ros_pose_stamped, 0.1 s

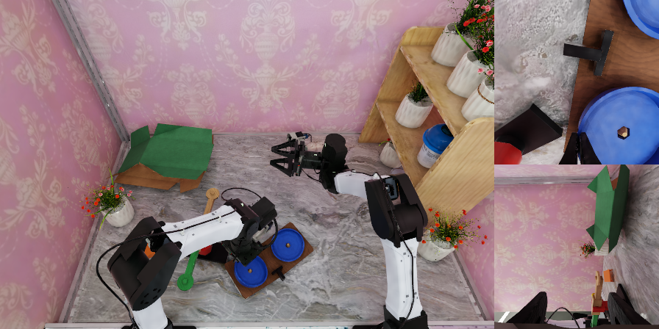R 481 -16 183, 15 99 -1, -2 0 -100, 61. L 212 90 50, 3 4 -100, -73 -68 -5, 4. Camera -117 69 891, 62 0 -78, 0 -100 0
right_pose: {position: {x: 0.4814, y: -0.0162, z: 0.1830}, orientation: {x: -0.707, y: 0.058, z: -0.046, w: 0.704}}
right_gripper: {position: 0.0606}
left_pose: {position: {x: 0.2118, y: 0.0903, z: 0.0498}, orientation: {x: -0.917, y: 0.398, z: -0.007, w: 0.023}}
left_gripper: {position: 0.0041}

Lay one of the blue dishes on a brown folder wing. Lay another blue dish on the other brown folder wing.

right_pose: {position: {x: 0.4813, y: -0.0162, z: 0.1831}, orientation: {x: -0.706, y: 0.058, z: -0.046, w: 0.704}}
right_gripper: {position: 0.0614}
left_pose: {position: {x: 0.2106, y: 0.0914, z: 0.0506}, orientation: {x: -0.917, y: 0.398, z: -0.004, w: 0.027}}
left_gripper: {position: 0.0191}
